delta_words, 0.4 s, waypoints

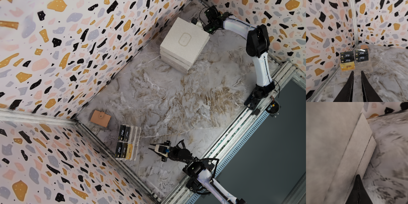R 249 1127 582, -78 52 -36, 4 61 79, 0. L -7 980 -71, -94 22 25, 27 8 96, 16. Camera 1164, 0 99 16, 100 0 0

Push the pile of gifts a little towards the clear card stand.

R right 24 up 4 away 24 tipaway 1 cw 4 open 26 L right 0 open 1
